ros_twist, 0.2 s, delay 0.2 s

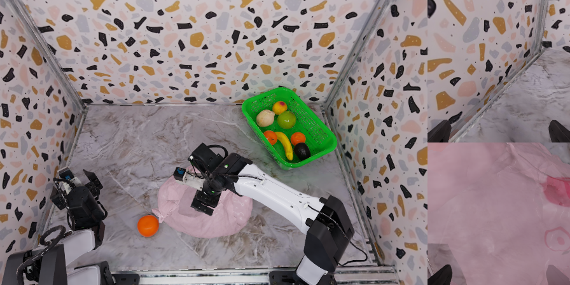R 237 4 154, 10 31 -95, 94 -33 0, 93. L 301 443 136, 74 65 -19, 64 -76 -9, 94. Camera -82 -14 924, 56 -2 -83, -2 -100 1

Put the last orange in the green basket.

right_twist: {linear: {x: -0.102, y: 0.207, z: -0.069}, angular: {x: 0.05, y: -0.06, z: 0.24}}
right_gripper: {position: 0.094}
left_twist: {linear: {x: -0.002, y: 0.001, z: 0.001}, angular: {x: 0.00, y: 0.00, z: 0.00}}
left_gripper: {position: 0.094}
